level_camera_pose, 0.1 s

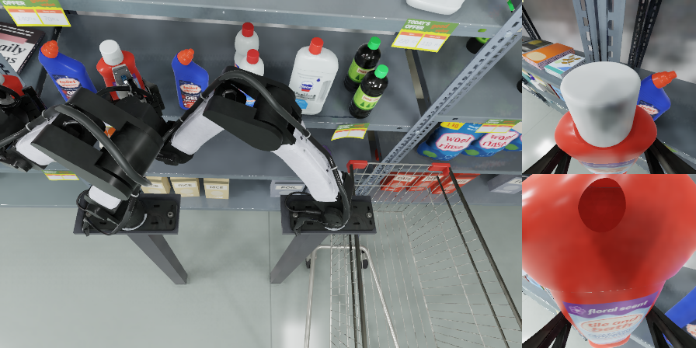R -258 692 532, -44 19 88, 89 -1 45, 79. L -482 648 458, -48 37 80, 86 -1 52, 75. Camera 476, 8 90 42, 100 -9 0
R436673383456519588589499545079 L379662365452537580586499552075

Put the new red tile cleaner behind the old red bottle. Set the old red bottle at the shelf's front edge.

R436674388469521593595501532039 L379662365452537580586499552035
